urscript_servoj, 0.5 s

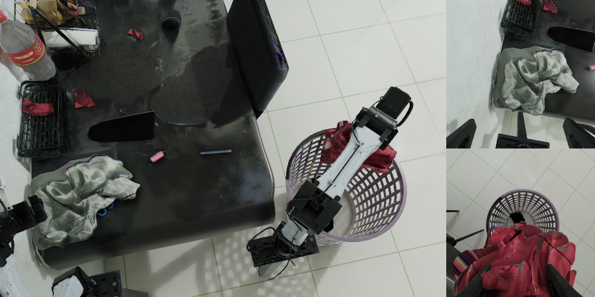R joints -52 91 94 -67 1 0, 228 -609 250, 26 -37 -89, -80 -60 2, 60. L joints 18 56 85 -84 5 6, 194 356 318, 56 9 -82, 17 -99 1, 95. Camera -150 -118 1269, 38 -6 -92, -21 -98 -3
servoj([-0.9099, 1.5917, 1.6467, -1.1633, 0.0229, -0.0016]) # right
rq_move(95) # right
servoj([0.3076, 0.9854, 1.4771, -1.4677, 0.0862, 0.0993]) # left
rq_move(0) # left

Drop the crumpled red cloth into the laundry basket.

servoj([-0.9958, 1.7372, 1.1719, -0.5642, 0.0069, -0.0063]) # right
rq_move(203) # right
servoj([0.3553, 0.8876, 1.4391, -1.4707, 0.0609, 0.0701]) # left
